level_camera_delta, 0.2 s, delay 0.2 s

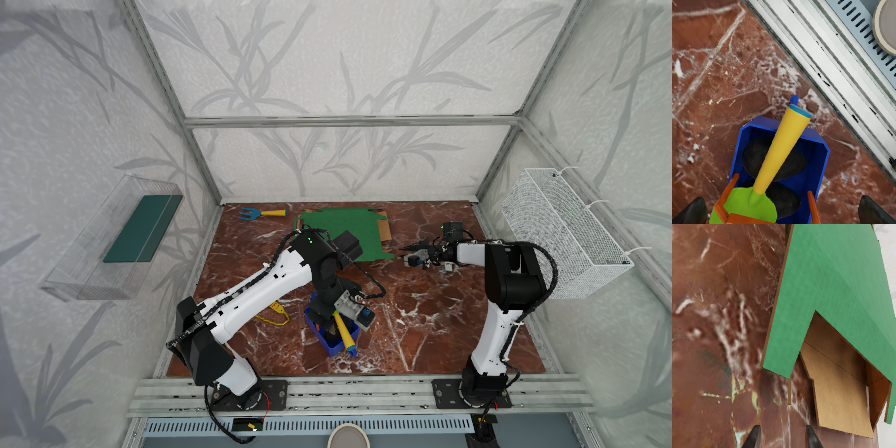R 236 826 565, -82 46 33, -15 -74 65, 24. L 12 670 267, 29 93 -23, -63 1 -78, 83. Camera 882, 0 76 65, 100 1 0

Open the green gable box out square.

R500500500500500500500 L468480538499456493501
